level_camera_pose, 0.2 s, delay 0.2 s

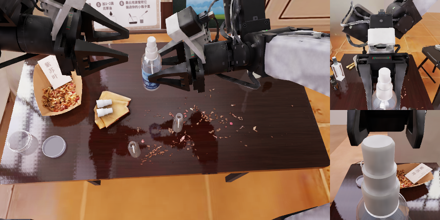R -15 368 260, -98 19 -8, -8 2 100, 37. L -68 300 259, 98 17 2, 3 -2 -100, 48. Camera 551, 1 91 42, 100 -2 0
R496592315402519492492502600037 L483575315598517502503498400048

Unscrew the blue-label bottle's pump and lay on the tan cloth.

R496592315402519492492502600026 L492577317599516505505500400048
